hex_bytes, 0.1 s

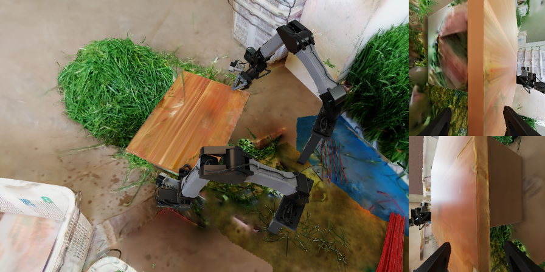R 159 1084 1003, -74 48 -48, 22 84 50, 69. L -77 1076 521, -4 48 87, 22 -85 48, 69. Camera 1365, 0 83 55, 100 0 0

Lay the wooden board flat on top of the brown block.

8048027EB80080080039F8018017EC8048057FA3A5
